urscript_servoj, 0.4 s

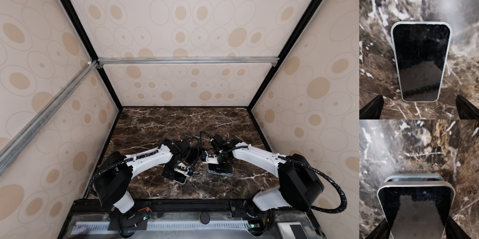R joints 31 89 51 -51 1 -50, 212 -177 38, 1 1 -100, 99 -15 1, 71. L joints -49 96 62 -58 0 63, 183 96 58, -1 2 -100, -93 38 2, 93. Camera -60 61 798, 64 -1 -77, -1 -100 1
servoj([0.5418, 1.5599, 0.8854, -0.8816, 0.0116, -0.8726]) # right
rq_move(64) # right
servoj([-0.8593, 1.6798, 1.0878, -1.0069, -0.0022, 1.1029]) # left
rq_move(3) # left

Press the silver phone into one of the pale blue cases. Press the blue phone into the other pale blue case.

servoj([0.5411, 1.5732, 0.8709, -0.8713, 0.0142, -0.8675]) # right
rq_move(173) # right
servoj([-0.8490, 1.6518, 1.0792, -1.0161, 0.0031, 1.1218]) # left
rq_move(1) # left
